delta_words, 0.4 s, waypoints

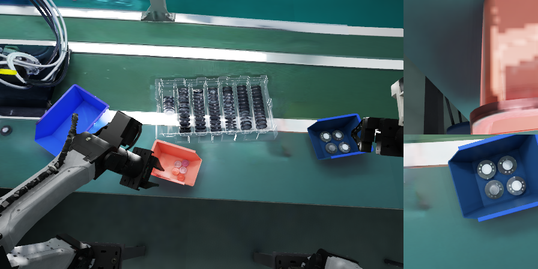R 363 509 203, 3 90 43, 100 1 -9, 93. L -120 717 167, 50 86 -7, 32 -11 94, 39. Camera 803, 0 93 38, 100 0 0

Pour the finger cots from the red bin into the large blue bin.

L right 19 down 31 away 5 tipaway 2 ccw 1
